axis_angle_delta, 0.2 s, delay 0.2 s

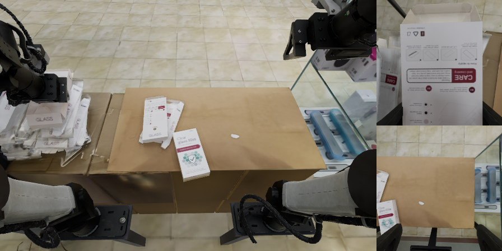R 274 -283 312, 48 1 -88, 0 -100 -1, 94. L 300 371 157, 45 19 -87, 17 -98 -12, 81. Camera -85 -5 555, 58 -3 -82, -2 -100 2

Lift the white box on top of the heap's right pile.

right position: 0.3 0.1 0.0; rotation: 0.66 -0.69 -0.30 0.6
left position: 2.6 -1.4 5.8; rotation: -0.03 -0.97 0.25 11.9; gripper: 7.9
